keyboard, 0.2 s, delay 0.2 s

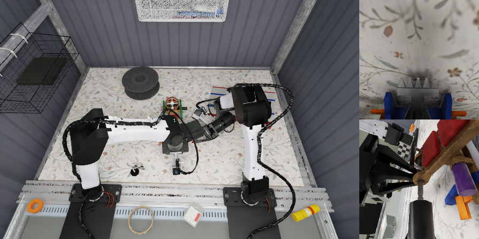R 62 760 406, -84 24 -50, -5 87 49, 13. L -26 767 370, -1 97 25, -100 1 -7, 11. Camera 818, -1 83 56, 100 1 0

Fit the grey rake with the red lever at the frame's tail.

R> x13 L> x11
